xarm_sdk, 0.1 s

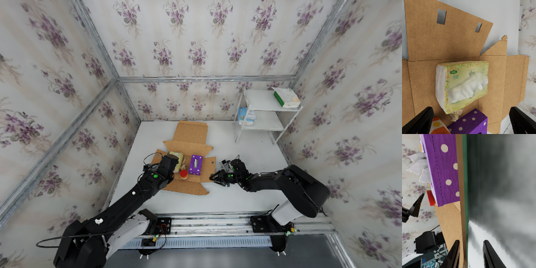R 222 -21 35, 13 86 -49, -10 -48 -87, 29. L 277 238 114, 69 15 -71, 73 -13 68, 90. Camera -56 59 788, 64 -1 -77, -2 -100 1
right.set_servo_cartesian([221.6, -20.9, 35.3, -119.7, 1.3, -9.5])
right.set_gripper_position(262)
left.set_servo_cartesian([276.8, 238.3, 114.3, 136.4, -11.2, 90.7])
left.set_gripper_position(820)

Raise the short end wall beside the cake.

right.set_servo_cartesian([230.3, -18.4, 39.6, -119.5, 0.1, -10.6])
right.set_gripper_position(259)
left.set_servo_cartesian([276.8, 238.6, 114.1, 136.4, -11.3, 90.7])
left.set_gripper_position(823)
